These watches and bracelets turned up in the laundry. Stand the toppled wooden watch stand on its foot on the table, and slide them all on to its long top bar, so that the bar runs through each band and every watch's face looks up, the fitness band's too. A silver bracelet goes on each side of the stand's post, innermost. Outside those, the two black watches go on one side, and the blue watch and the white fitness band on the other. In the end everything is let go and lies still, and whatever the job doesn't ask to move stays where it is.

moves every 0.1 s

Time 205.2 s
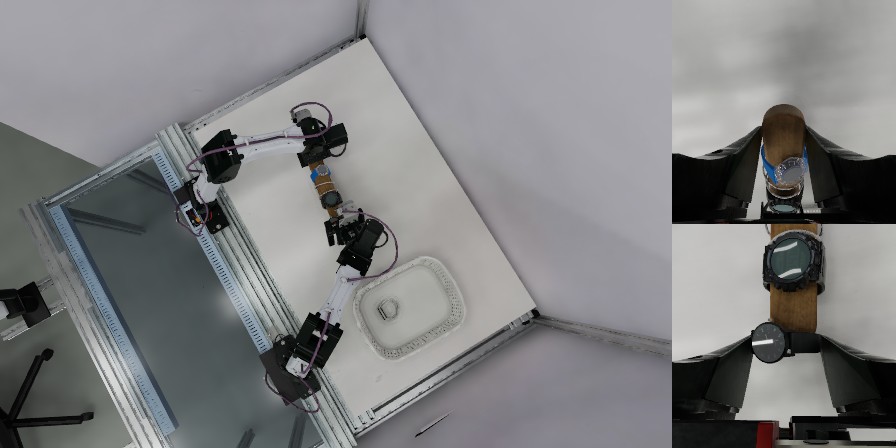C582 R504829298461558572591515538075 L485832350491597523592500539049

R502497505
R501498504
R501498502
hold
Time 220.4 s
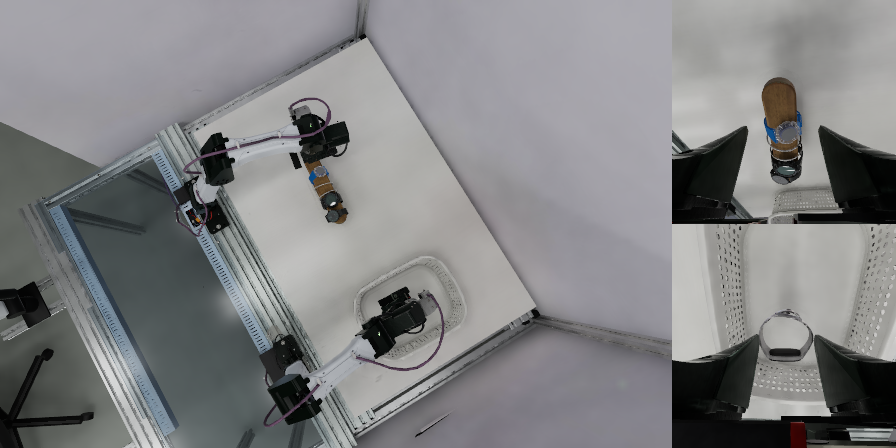C582 R553815233550581531553500415064 L485818347491597523592500538085

R467452528500494502490
R465462524499496503490
R463472521499497503490
R463477521499497502490
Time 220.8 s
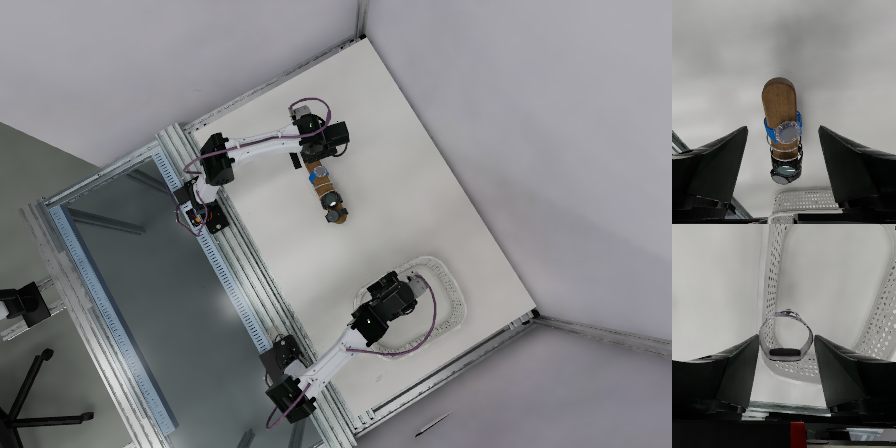C582 R543809244544583534559501419064 L485818347491597523592500538085

R464483521500497501490
R464488521500497501490
R466491521501498500490
R467495519501498500490
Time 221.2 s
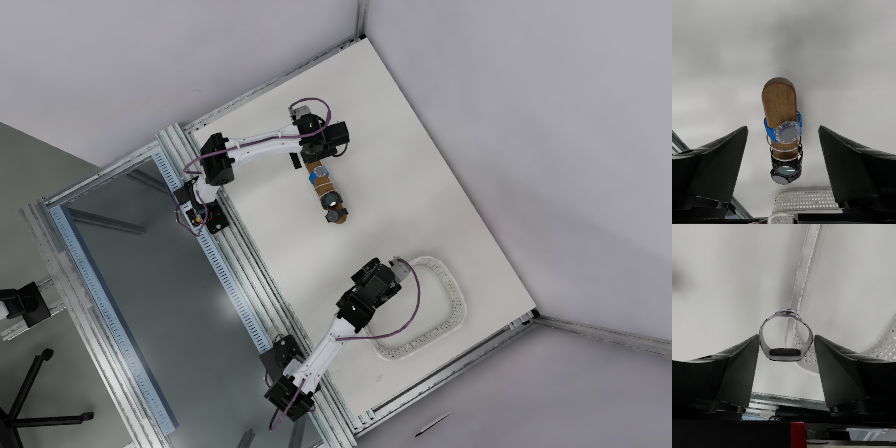C582 R532809253540584535564501423064 L485818347491597523592500538085

R466504516501498500490
R466512513500498500490
R469516511500498500490
R473516512502498498490
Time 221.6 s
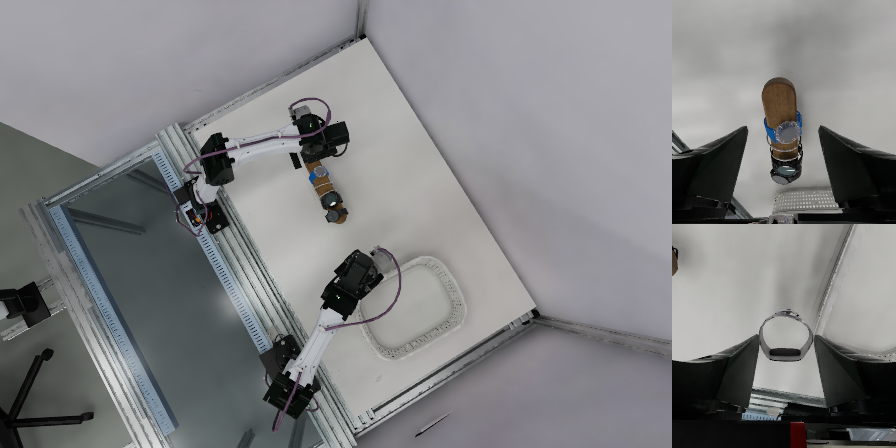C582 R520816257536586535569500427064 L485818347491597523592500538085

R476517514503499497490
R479519512503499497490
R481521512503499498490
R483524513504499498490
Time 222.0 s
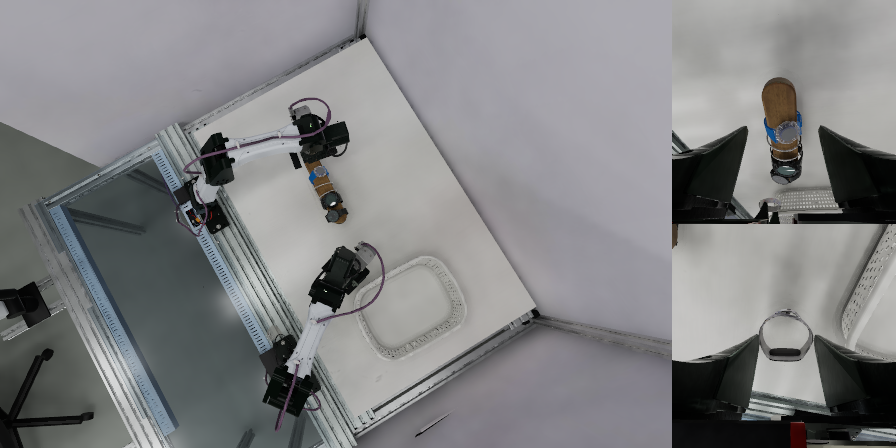C582 R511825260535587536572500430064 L485818347491597523592500538085

R486525511503500498490
R489523509503500498490
R494517510504501497490
R499510509505501497490
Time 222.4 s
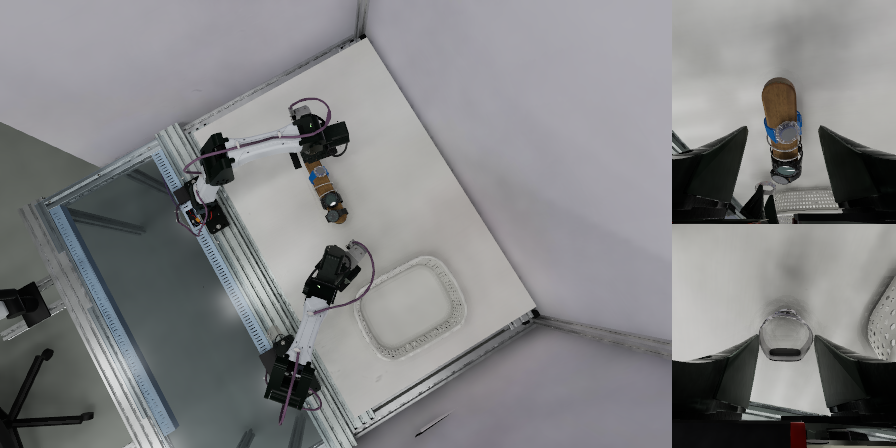C582 R506836261534587536573500431064 L485818347491597523592500538085

R501508507504501497490
R503506506504501498490
R503503505503501498490
R503503503503501498490
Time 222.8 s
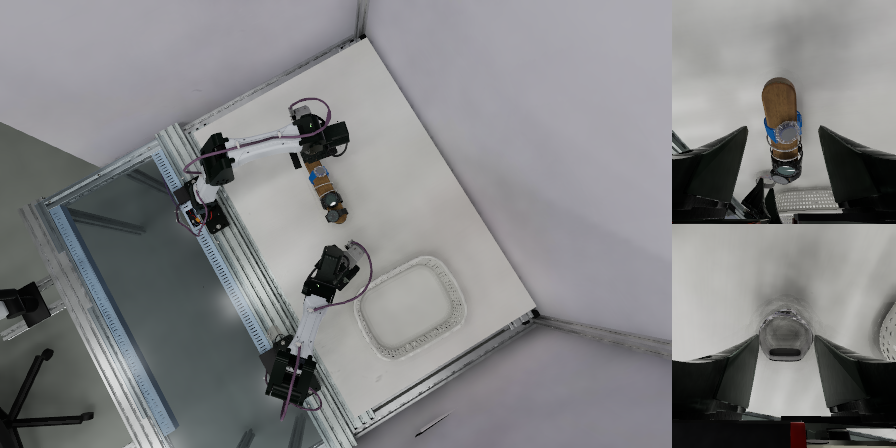C582 R506840262535586537573500431064 L485818347491597523592500538085

R503502503502501498490
R503502502
R502502502
R502501502
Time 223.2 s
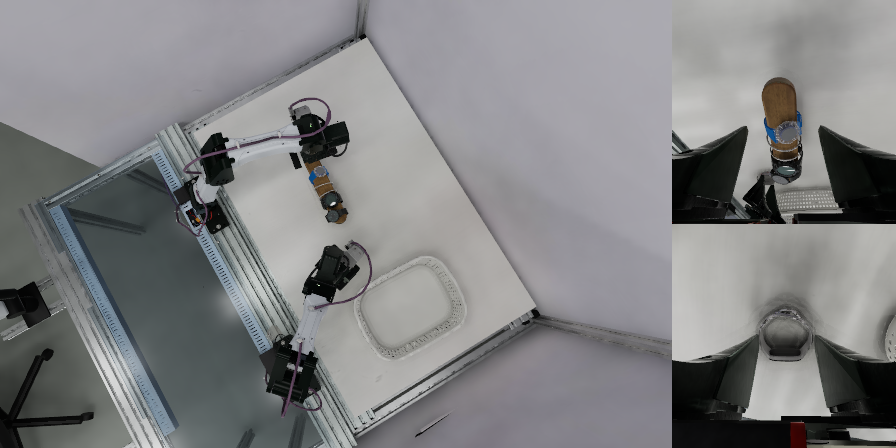C582 R506842262535586538572500431064 L485818347491597523592500538085

R502501502
R502500502
R502499501
R502499502
R502499502
R502499502
R502499501
R502499501
R502499501
R502499501
R502499501
R502499501
R502499501
R502499501
R501499501
R500499501
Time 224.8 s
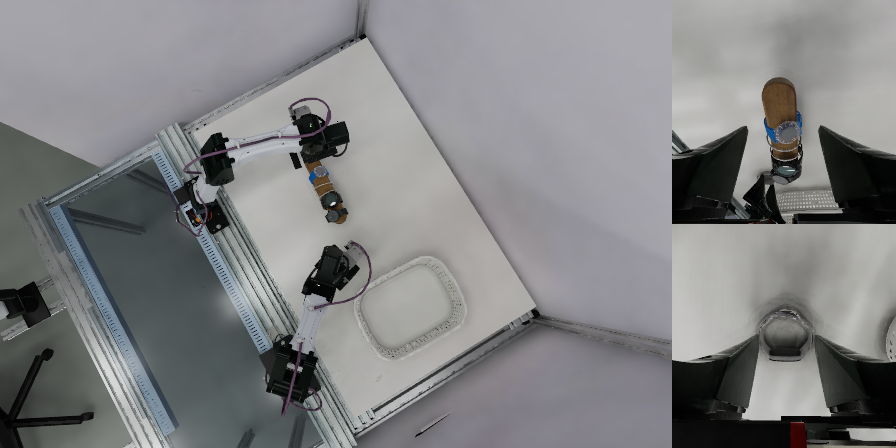C582 R506842262536585538572500431064 L485818347491597523592500538085

R500499501501501499523
R501499501501501499523
R500499500501501500520
R501496500
